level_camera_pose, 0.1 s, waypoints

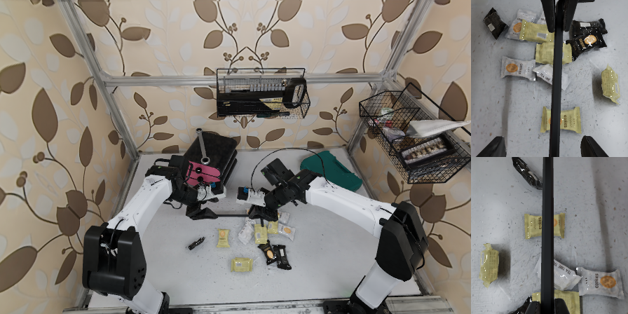R 56 694 396, -58 81 1, 5 2 100, 9. L -75 674 409, 70 72 3, 0 5 -100, 55. Camera 870, 0 72 69, 100 0 0
R514674349442581501505502600009 L481669352570572503500505400055

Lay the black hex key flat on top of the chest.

R508669351436577502503500600000 L482670351572569499499499400055
